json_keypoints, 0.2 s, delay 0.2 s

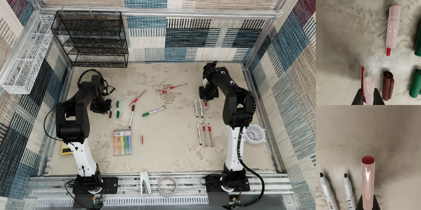R 451 -261 27, 1 2 -100, -5 -100 -2, 7. L 374 305 32, 2 -4 -100, -2 -100 4, 12. Camera -142 30 980, 51 -2 -86, -2 -100 1
{"right": {"points": [449.5, -263.3, 147.3, 451.2, -247.3, 27.6, 449.8, -274.5, 27.0]}, "left": {"points": [371.3, 309.4, 151.6, 373.5, 288.9, 32.2, 374.3, 321.3, 31.1]}}

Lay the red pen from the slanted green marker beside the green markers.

{"right": {"points": [442.1, -266.0, 135.3, 438.7, -256.7, 15.3, 438.6, -276.7, 15.4]}, "left": {"points": [368.1, 313.4, 137.8, 365.4, 302.3, 17.9, 365.6, 322.3, 17.8]}}
